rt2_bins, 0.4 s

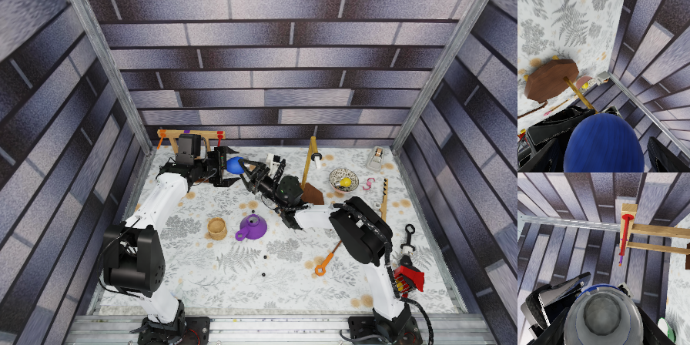R 438 117 233, 58 79 22, 19 14 -97, 59. L 437 134 238, 49 -73 -48, 73 4 68, 81. Camera -120 59 893, 63 0 -78, 0 -100 0

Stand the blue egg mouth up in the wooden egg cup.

0 127 127 128 129 128 128 205 128 127 129 128 128 128 34
